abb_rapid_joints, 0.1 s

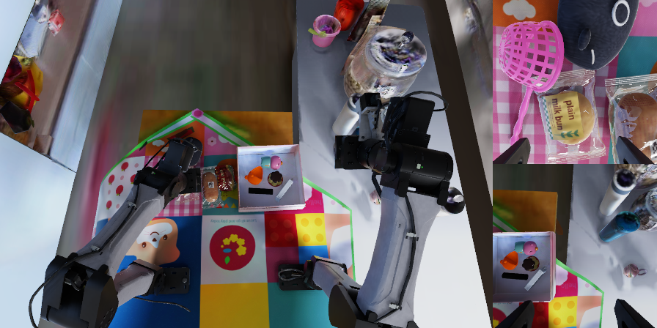R joints -14 77 99 -83 -6 -12, 281 -277 303, 49 0 -87, 0 -100 1, 71. L joints -21 80 51 -44 -7 -24, 279 148 73, 31 2 -95, 6 -100 0, 75. Camera 43 -26 889, 33 -2 -94, -2 -100 1
T_ROB_R: MoveAbsJ [-13.7,77.1,99.1,-83.0,-5.8,-12.4], vmax, fine, tool0;
T_ROB_R: g_MoveTo 71.3;
T_ROB_L: MoveAbsJ [-21.1,80.3,51.4,-43.7,-6.9,-23.8], vmax, fine, tool0;
T_ROB_L: g_MoveTo 74.7;

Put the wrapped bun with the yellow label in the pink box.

T_ROB_R: g_MoveTo 71.4;
T_ROB_L: MoveAbsJ [-20.1,82.6,48.2,-38.0,-8.1,-25.9], vmax, fine, tool0;
T_ROB_L: g_MoveTo 74.5;
